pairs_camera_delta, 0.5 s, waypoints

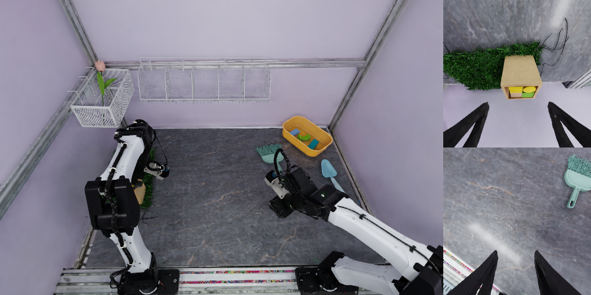R 198 201 794, -29 26 92, 81 -45 38, 55. L -337 115 851, -39 60 69, 0 75 -66, 90. Camera 878, 0 -64 -77

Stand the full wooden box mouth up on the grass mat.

R: grip=+1 | L: position x=+2 y=-2 z=-7 rotation rx=+0.6 ry=-0.2 rz=-0.9 grip=+2
